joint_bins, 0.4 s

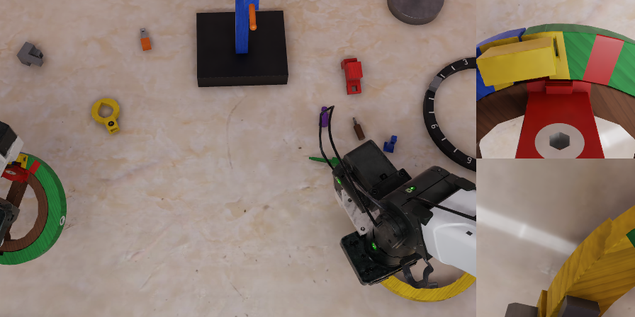R joints 34 82 43 -52 0 9, 171 -193 47, -2 -1 -100, 41 -91 0, 17. L joints 4 54 51 -65 12 27, 201 285 172, 38 -18 -91, -42 -91 0, 12. Camera -6 -1 845, 39 0 -92, 0 -100 0

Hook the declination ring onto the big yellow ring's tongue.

140 159 159 128 128 193 4 128 128 128 128 128 128 0
